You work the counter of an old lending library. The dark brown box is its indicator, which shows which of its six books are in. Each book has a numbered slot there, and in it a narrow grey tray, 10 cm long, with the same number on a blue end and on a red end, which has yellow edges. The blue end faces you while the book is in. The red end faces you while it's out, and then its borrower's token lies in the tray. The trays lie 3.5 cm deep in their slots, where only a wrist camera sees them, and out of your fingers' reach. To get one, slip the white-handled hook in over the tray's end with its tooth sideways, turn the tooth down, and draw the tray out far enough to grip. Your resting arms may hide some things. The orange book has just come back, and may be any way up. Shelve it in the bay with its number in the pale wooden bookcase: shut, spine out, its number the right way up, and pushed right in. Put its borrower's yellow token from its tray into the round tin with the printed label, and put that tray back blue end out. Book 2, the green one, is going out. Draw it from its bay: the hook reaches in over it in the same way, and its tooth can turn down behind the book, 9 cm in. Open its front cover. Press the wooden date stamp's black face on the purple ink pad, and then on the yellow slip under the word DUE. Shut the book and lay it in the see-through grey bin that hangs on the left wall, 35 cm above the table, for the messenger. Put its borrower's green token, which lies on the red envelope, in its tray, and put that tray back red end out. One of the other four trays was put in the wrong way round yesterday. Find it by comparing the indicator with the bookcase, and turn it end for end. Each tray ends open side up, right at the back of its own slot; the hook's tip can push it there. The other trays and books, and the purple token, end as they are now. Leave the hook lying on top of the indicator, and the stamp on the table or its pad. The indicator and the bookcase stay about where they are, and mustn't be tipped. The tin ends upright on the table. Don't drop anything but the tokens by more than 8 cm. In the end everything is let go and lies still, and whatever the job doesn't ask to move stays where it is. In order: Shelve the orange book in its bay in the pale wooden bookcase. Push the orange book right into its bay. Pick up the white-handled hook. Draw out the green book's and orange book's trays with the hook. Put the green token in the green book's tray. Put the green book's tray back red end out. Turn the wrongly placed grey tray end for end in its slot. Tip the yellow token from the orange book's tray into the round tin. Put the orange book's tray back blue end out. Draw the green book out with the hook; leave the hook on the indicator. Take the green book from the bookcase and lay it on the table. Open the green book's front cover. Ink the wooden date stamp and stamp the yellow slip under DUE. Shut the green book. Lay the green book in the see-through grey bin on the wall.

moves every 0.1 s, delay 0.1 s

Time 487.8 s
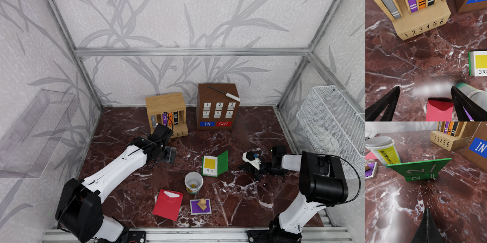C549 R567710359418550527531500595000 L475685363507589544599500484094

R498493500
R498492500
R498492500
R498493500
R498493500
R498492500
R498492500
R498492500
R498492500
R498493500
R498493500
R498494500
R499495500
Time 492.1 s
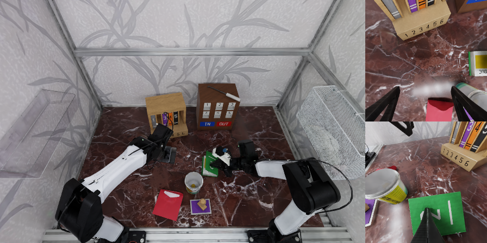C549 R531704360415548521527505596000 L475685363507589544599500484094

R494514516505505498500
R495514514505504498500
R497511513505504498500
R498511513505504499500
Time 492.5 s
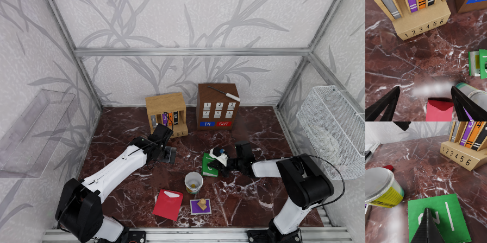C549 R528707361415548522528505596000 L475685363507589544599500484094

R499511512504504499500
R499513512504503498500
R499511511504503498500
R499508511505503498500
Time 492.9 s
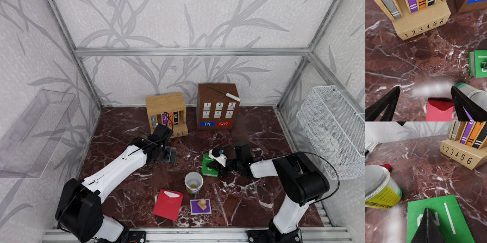C549 R528709362415548522528505596000 L475685363507589544599500484094

R500506511505503498500
R501505511504503498500
R501506510504503498500
R501506510504503498500
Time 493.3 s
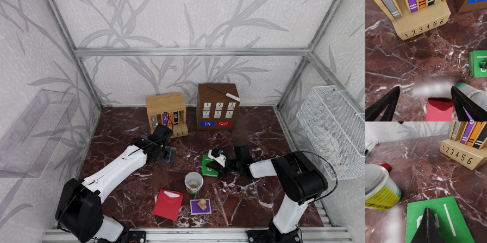C549 R527709362415548523528504596000 L475685363507589544599500484094

R501506510504503498500
R501506510503503498500
R501506509503503498500
R501505508503503498500
R501503507503503499500
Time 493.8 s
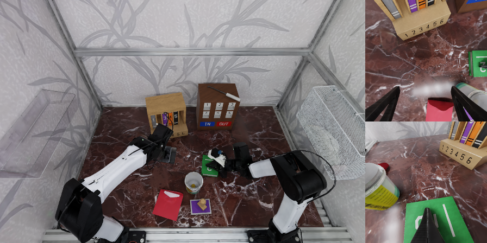C549 R527710363416548524529503596000 L475685363507589544599500484094

R501503507502502499500
R502504506502502499500
R501504506502502499500
R501503506502502499500
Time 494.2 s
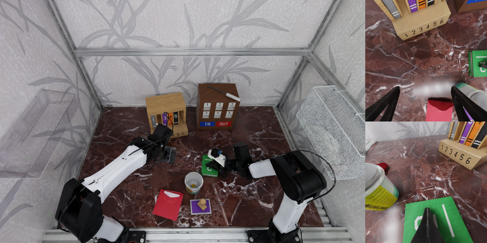C549 R527710363416548524529502596000 L475685363507589544599500484094

R501503506502502499500
R502503506502502499500
R501503506502502499500
R502504506
R502504506502502499500
R501504506
R502503506
R502504505
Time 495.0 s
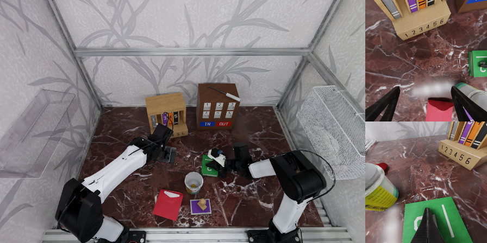C549 R527710363416548525529502596000 L475685363507589544599500484094

R502504505
R502503505
R502504505
R502503505
R502504505
R505498504 L500492500
R508492503 L500484500
R515478501 L500464500
R520465498 L500448501
R522459498 L504445500
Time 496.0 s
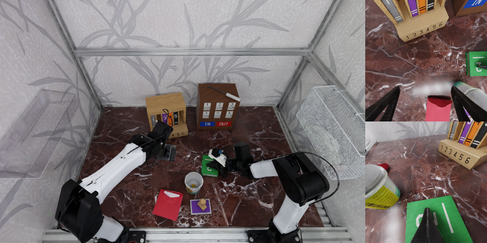C549 R529707363416548525530503595000 L476678364508589545599500484094

R520462495 L506452498
R513477495 L517480498495500503500
R508486498 L527502500493499503500
R504492500 L523513500494498503500
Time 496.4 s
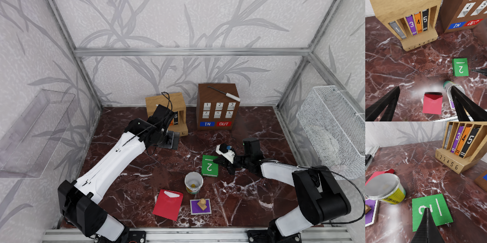C549 R535697361416548526531502595000 L483662367510588546598498482094

R506493504502501499500 L525518503496497503500
R507490508504503500500 L526516506499496501500
R510489510506505501500 L534515509501496500500
R508491509505504501500 L526511509502497500500
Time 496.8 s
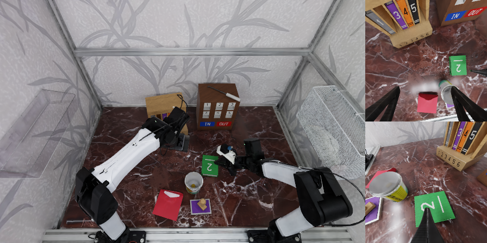C549 R536697360417549526532504595000 L490669366508591541598500482094

R513494510505508501500 L527512509503496499500
R518494512505511501500 L529512508503496499500
R523494513506515501500 L537516508503496499500
R519492515507513501500 L529513508503497499500
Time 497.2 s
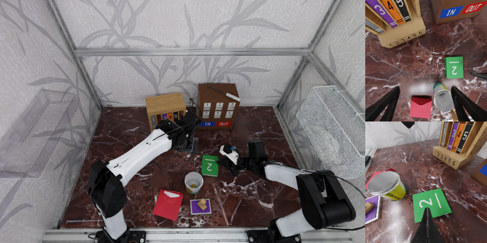C549 R541697360418548532539504592000 L501675367508591540598500482094

R519492516507514501500 L528515506503496499500
R522492518508516501500 L528514505504496499500
R527493518508518501500 L535518504504496499500
R522491518508515501500 L529515503503497499500
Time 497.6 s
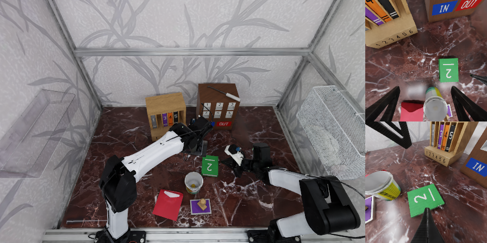C549 R545698361422547541549504587000 L509681367507591541599500483094

R522490519508515501540 L528517501503497499500
R524490519508517501540 L528517501504496498500
R528491518508519501535 L533520500504496498500
R523490517508516500511 L527516501504497499500
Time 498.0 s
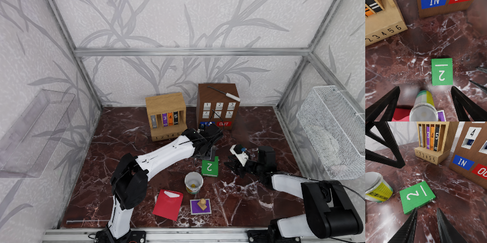C549 R551698363428545552560503580041 L518687365508591541599499483094

R525489519508517500506 L527519500503497499500
R529488520509519501500 L527520501504496499500
R531489518508520501500 L527520502504496499500
R536489519509523501500 L522526507504497500500
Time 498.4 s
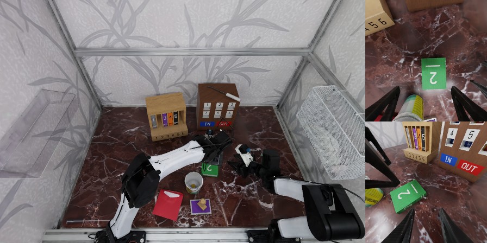C549 R558699366437543565573503569049 L528696364508591541599499484094

R540487522510526502500 L516527513504497500500
R533487520510521501500 L509518514504497500500
R532486520510521501500 L505512515504497500500
R531486519509520501500 L502507516504497500500
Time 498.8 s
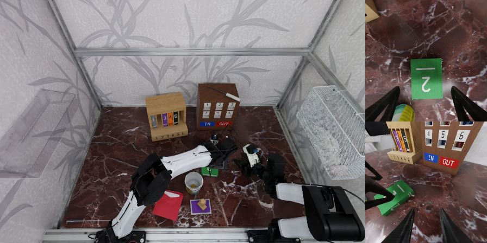C549 R566699369449539577584502554049 L532704364507591542599500484094

R533490517508520501500 L501505517504497500500
R527491514507516500500 L499505515503497500500
R523491513507514500500 L497505512503498501500
R521490512507513500500 L497503509503498501500
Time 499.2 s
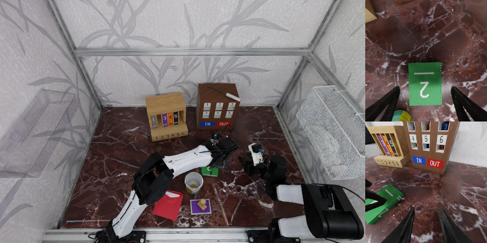C549 R572698371460537584590502543049 L533704366508590543599499485094

R522491511506513500500 L498503508502498501500
R521491510506513500500 L496503507502498502500
R520491510506512499500 L496504507502498502500
R518492509505511499500 L496504507502498502500
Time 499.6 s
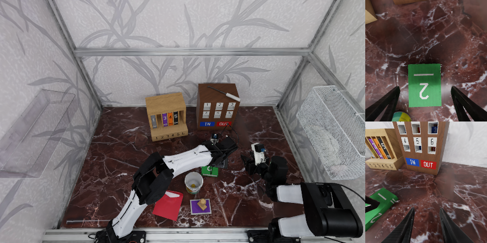C549 R576698372466535587593502536049 L533704367508590543599498485094

R518493509505510499500 L496504506502498502500
R518493509505510499500 L496504506502498502500
R516493508505509499500 L496504506502499502500
R513492507505507499500 L496504506502499502500
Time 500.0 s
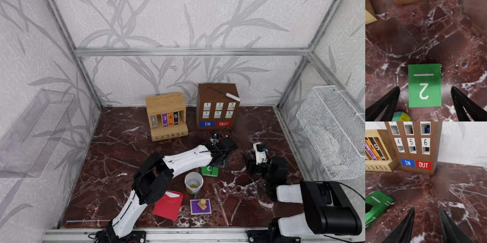C549 R578698373471535589595502531049 L534704367509590544599498485094

R511491506505506499500 L496504506501498502500
R510492506505505499500 L495504506501498502500
R510493505504505499500 L495504506501498503500
R509493505504504499500 L495504506501498503500
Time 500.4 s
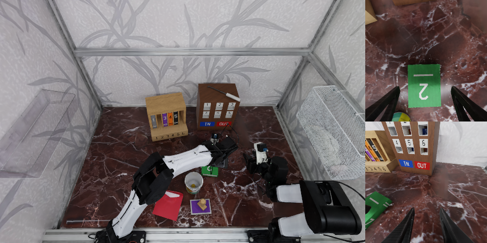C549 R579698373472534590596503529049 L534704367509589544599498485094

R509493505504504499500 L495504506501498503500
R509493505504504498500 L495504505501498503500
R509493505504504498500 L495504505501499503500
R509493505504504499500 L495504505501499503500
R508493505504504499500 L495504505501498502500
R508493505504504498500 L495504505501498502500
R508493505504504498500 L495504505501498502500
R508493505504504498500 L495504505501498503500
R508493505504504498500 L495504505501499503500
R508493505504504498500 L495504505501499503500
R507493505504503499500 L495504505501498502500
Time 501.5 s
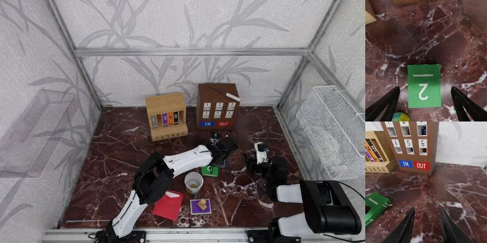C549 R579698373473533590596502528049 L534704367509590544599498485094

R505495504503503499500 L495504505501498502500
R503497503 L495504505501498502500
R502498502 L495504505501498503500
R501498501 L495503505501499502500
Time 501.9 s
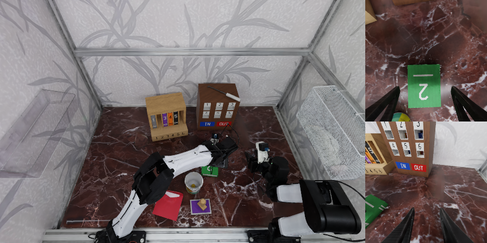C549 R581697374476532592597501526049 L534704367509590544599498485094

L495504505501499502500
L495504505501498503500
L495503505501498502500
L495503505501498502500
L495504505501499503500
L495504505501499503500
L495504505501498502500
L495504505501498502500
L495503505501498502500
L495504505501498503500
L495503505501499502500
L495504505501499502500
L495504505501498502500
L495504505501498502500
L495506507501498502500
L496509508501498502500
L497516512501498502500
L498522515501498502500
L498520514
